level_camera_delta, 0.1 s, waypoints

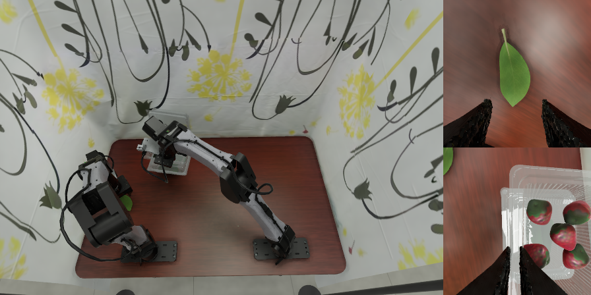R -238 833 488, -34 93 16, 18 -10 98, 12. L -403 912 363, 0 100 0, 79 0 61, 54. Camera 969, -1 84 55, 100 1 0

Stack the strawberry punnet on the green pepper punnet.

R498501491496497502520 L496529503500501500499
